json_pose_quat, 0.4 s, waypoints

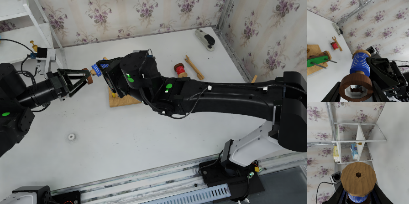R 299 50 279, 78 59 -22, -16 -16 -97, 36. L 286 106 272, 38 -92 -10, -44 -27 85, 47. Camera -115 -8 712, 52 -12 -84, -21 -98 0
{"right": {"position": [0.299, 0.050, 0.279], "rotation": [0.553, -0.706, 0.336, -0.288], "gripper": 0.036}, "left": {"position": [0.286, 0.106, 0.272], "rotation": [0.600, 0.739, -0.054, 0.302], "gripper": 0.047}}

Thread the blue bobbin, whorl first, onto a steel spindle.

{"right": {"position": [0.298, 0.051, 0.277], "rotation": [0.550, -0.710, 0.334, -0.286], "gripper": 0.000}, "left": {"position": [0.289, 0.102, 0.279], "rotation": [0.600, 0.739, -0.064, 0.299], "gripper": 0.002}}
